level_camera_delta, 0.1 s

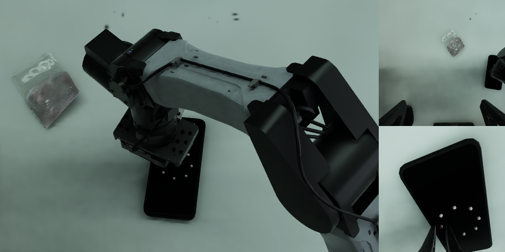R -45 791 365, 0 100 -1, 90 -1 -45, 14. L -276 516 336, -4 89 45, 100 2 4, 95. Camera 823, 0 88 47, 100 0 0

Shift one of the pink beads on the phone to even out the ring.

R505464499500500500511 L500500500
